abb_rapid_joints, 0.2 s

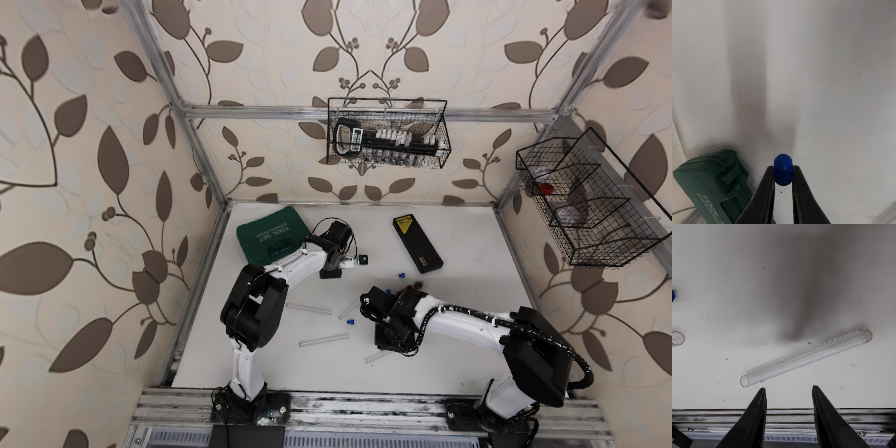R joints 54 97 60 -52 -6 61, 155 -62 55, -6 7 -100, -11 -99 -6, 36. L joints -30 112 81 -38 -8 58, 402 105 78, 39 -5 -92, -92 -7 -39, 14. Camera -98 69 918, 63 3 -78, 2 -100 -1
T_ROB_R: MoveAbsJ [53.8,97.1,60.1,-52.5,-5.5,60.6], vmax, fine, tool0;
T_ROB_R: g_MoveTo 36.0;
T_ROB_L: MoveAbsJ [-30.0,112.5,81.0,-38.3,-8.0,58.1], vmax, fine, tool0;
T_ROB_L: g_MoveTo 13.6;

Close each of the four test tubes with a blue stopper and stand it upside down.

T_ROB_R: MoveAbsJ [54.2,96.7,59.1,-49.4,-6.8,76.6], vmax, fine, tool0;
T_ROB_R: g_MoveTo 35.8;
T_ROB_L: MoveAbsJ [-29.9,110.9,80.6,-37.0,-7.3,57.3], vmax, fine, tool0;
T_ROB_L: g_MoveTo 0.0;
